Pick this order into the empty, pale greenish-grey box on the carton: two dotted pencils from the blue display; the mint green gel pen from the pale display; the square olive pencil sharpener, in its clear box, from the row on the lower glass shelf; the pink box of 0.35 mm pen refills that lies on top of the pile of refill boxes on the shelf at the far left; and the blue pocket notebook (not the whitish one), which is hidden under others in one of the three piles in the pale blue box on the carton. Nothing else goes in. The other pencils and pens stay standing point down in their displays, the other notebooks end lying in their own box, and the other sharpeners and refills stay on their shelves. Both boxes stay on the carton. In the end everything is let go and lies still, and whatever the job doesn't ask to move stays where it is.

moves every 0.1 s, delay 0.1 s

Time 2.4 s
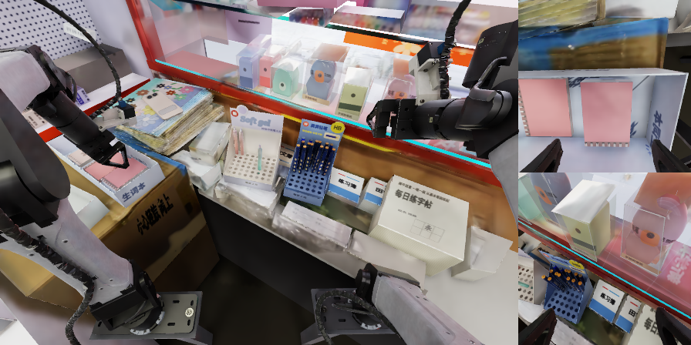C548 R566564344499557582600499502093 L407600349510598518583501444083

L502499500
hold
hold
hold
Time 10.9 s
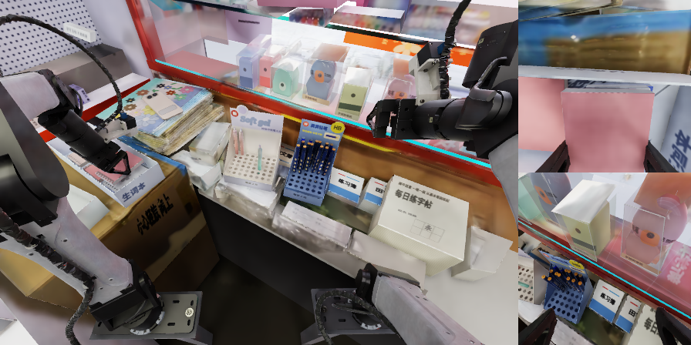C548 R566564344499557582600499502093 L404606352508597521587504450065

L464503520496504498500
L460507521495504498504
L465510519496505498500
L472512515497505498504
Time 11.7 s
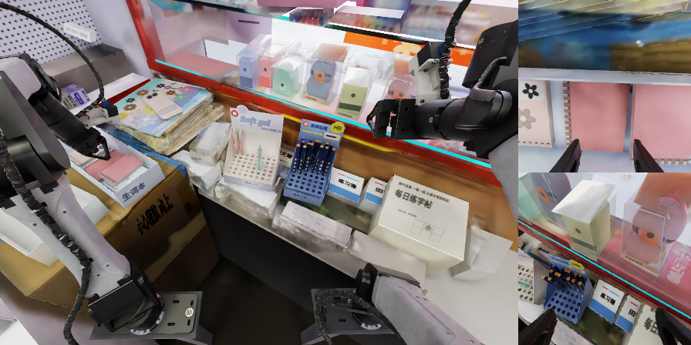C548 R566564344499557582600499502093 L389607361508598519586502449047

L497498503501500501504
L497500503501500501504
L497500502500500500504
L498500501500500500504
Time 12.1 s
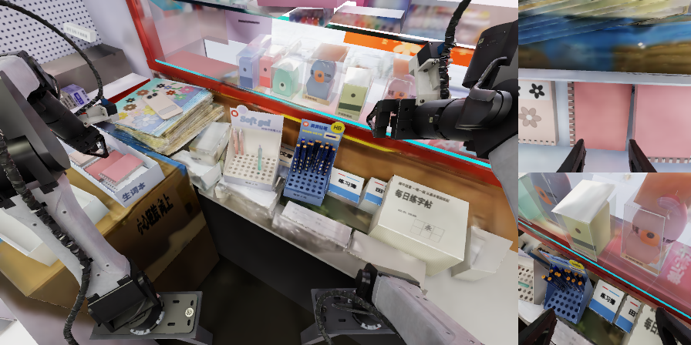C548 R566564344499557582600499502093 L389607362508598520586503449039

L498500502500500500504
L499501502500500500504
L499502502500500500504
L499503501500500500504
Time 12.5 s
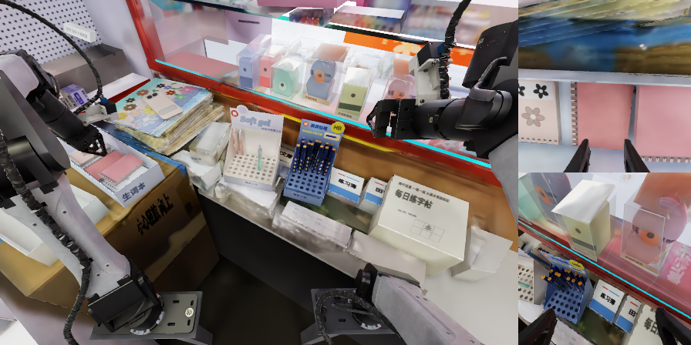C548 R566564344499557582600499502093 L388606362507598521586504449031

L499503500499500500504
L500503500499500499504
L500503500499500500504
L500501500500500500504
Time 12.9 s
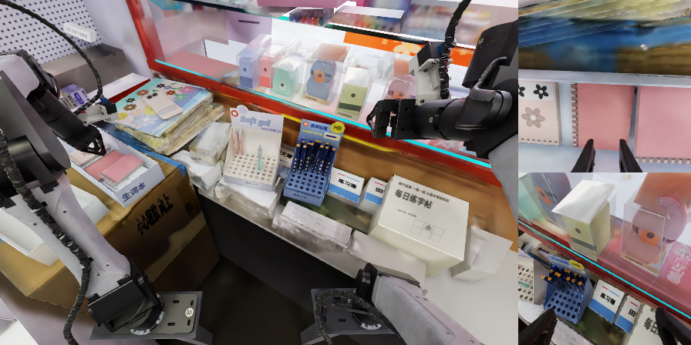C548 R566564344499557582600499502093 L388607362508598520586504449022

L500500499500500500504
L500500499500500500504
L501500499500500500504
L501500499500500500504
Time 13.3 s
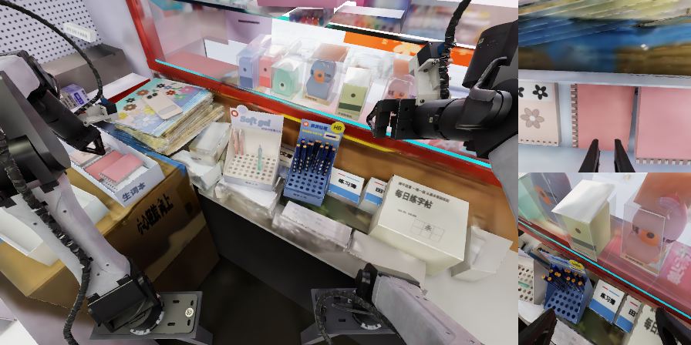C548 R566564344499557582600499502093 L388607362508598520586504449014

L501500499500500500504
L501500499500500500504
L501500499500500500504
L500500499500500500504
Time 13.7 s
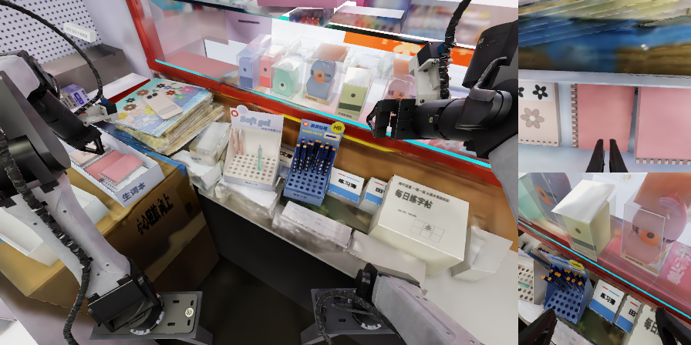C548 R566564344499557582600499502093 L388607362508598520586504449007

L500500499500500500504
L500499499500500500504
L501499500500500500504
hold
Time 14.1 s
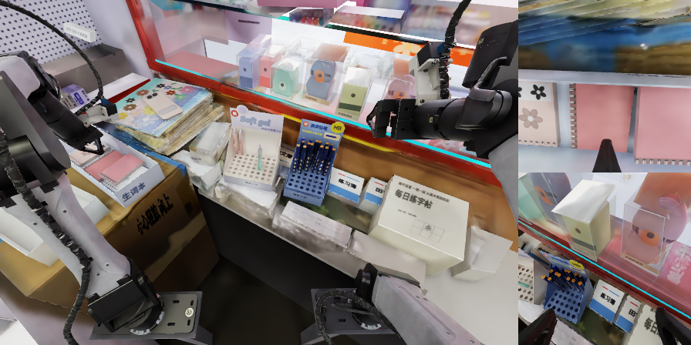C548 R566564344499557582600499502093 L388607362508598520586503449000

hold
L504500497500500500540
L509500494500500500540
L515500491500499499540
L518496492501499500540
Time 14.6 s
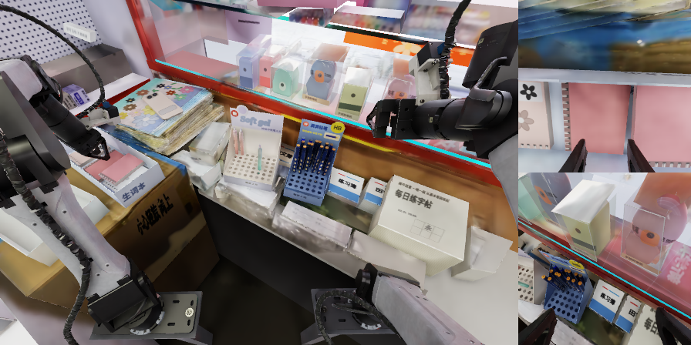C548 R566564344499557582600499502093 L391609359510598517586500449047

L520494493502499501537
L520495493502499501518
L520496493501499500500
L518497493
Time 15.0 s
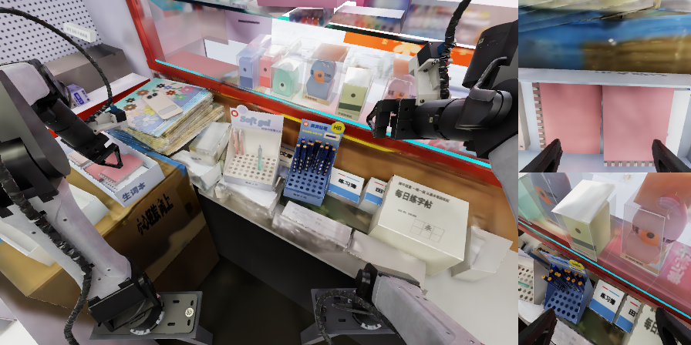C548 R566564344499557582600499502093 L398609356510598517586500449084

L517498494501498500500
L516498494
L509497498
L504496501
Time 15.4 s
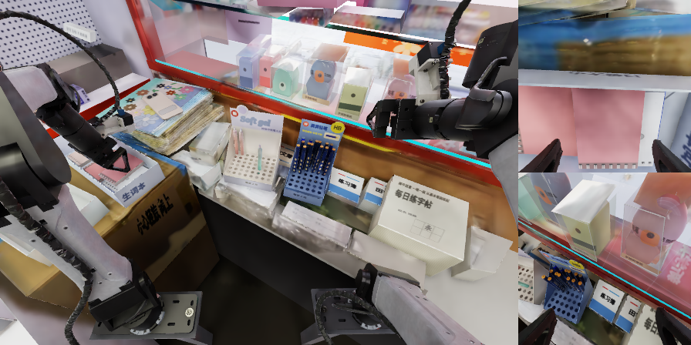C548 R566564344499557582600499502093 L402610353511598516587499450084

L500496503
L500497502
L500497502
L501497501
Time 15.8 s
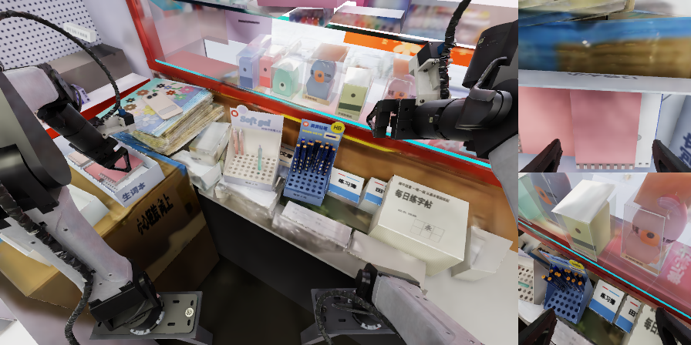C548 R566564344499557582600499502093 L403609353510598517587499451084

L501497501
L501497501
hold
hold
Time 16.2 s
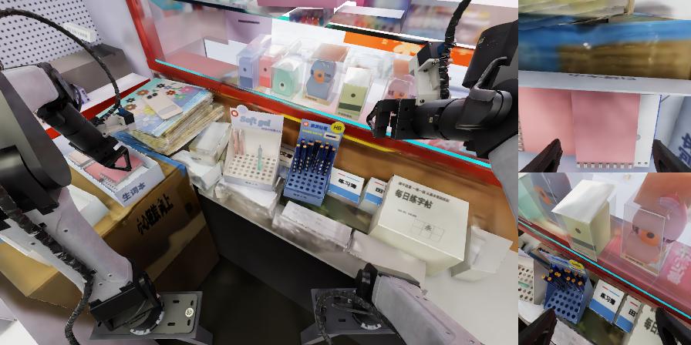C548 R566564344499557582600499502093 L403609354510598518587500451084

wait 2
L499503500
L499507500
L499511500
L499514500
L499513501
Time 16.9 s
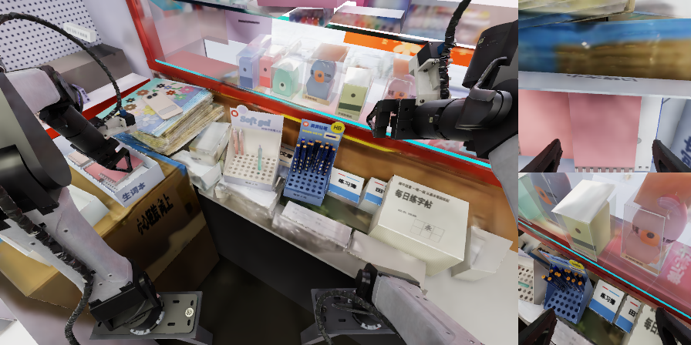C548 R566564344499557582600499502093 L403611353510598518587500451084

L498513502
L498509502
L498507501
L499505501
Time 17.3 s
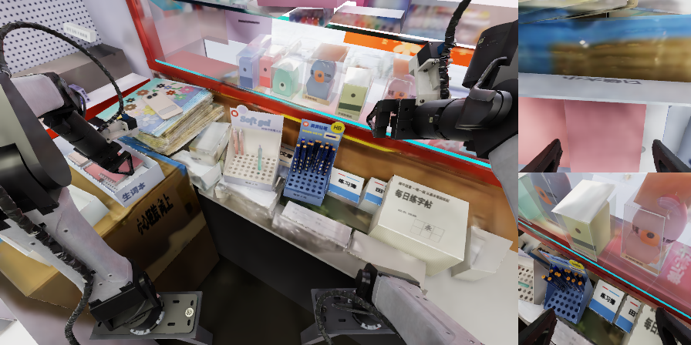C548 R566564344499557582600499502093 L403613354510598519587501451084

L499505500
L499505499
L499505499
L500504499
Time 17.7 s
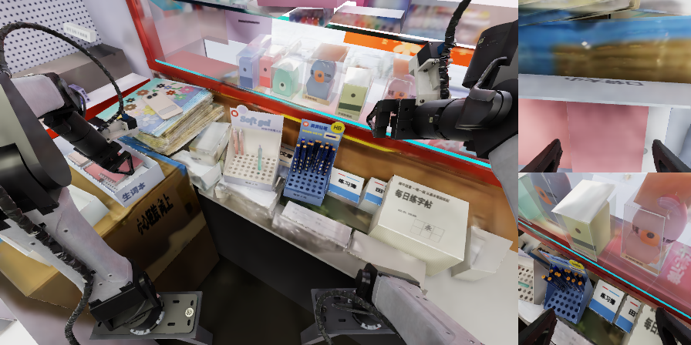C548 R566564344499557582600499502093 L403613354509598519587501451084

L500504499
L499504499
L499504499
L499503500
L500503500
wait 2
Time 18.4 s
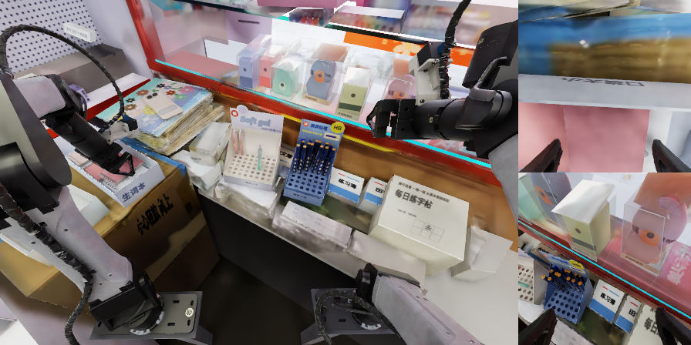C548 R566564344499557582600499502093 L403614354510598518587500451084

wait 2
L500500500500499500494
L500500500500499500494
L500500500500500500488
L500500500500500500488
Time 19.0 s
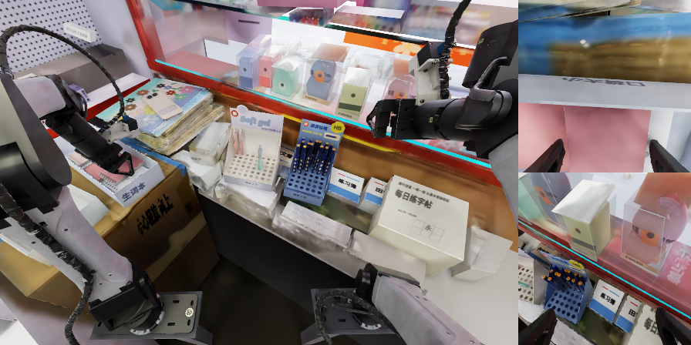C548 R566564344499557582600499502093 L403614354510598518587500451075

L500500500500500500488
L500500499500500500488
L500500500500500500488
L500500500500500500494
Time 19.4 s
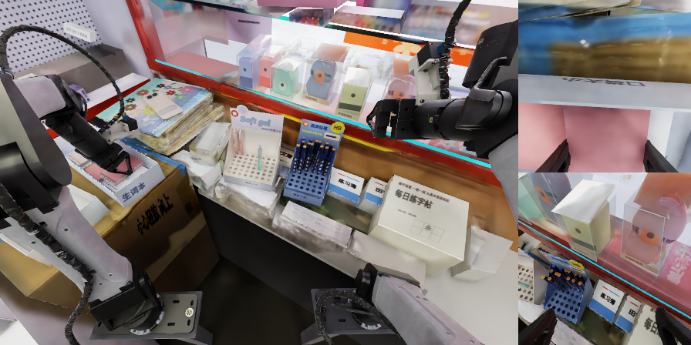C548 R566564344499557582600499502093 L403614354510598518587500451065

L500500500500500500494
L500493500500500500494
L499486500500500500504
L492480504
